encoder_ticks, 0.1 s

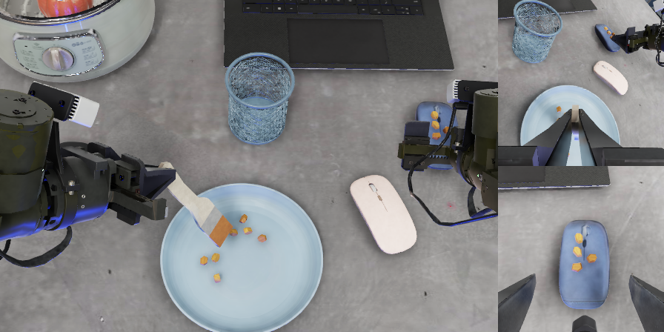R joints 4 95 50 2 5 5, 435 -287 60, 70 -3 -71, -6 -100 -1, 79. L joints -29 73 54 -17 21 -14, 305 65 194, 47 -67 -57, -54 -73 42, 4. Camera 5 3 727, 51 -4 -86, -1 -100 3
2095,3131,2621,2066,2100,2108,79,1721,2877,2658,1856,2285,1887,4

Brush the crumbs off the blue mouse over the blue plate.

2094,3136,2622,2067,2103,2109,80,1721,2877,2658,1856,2285,1887,0
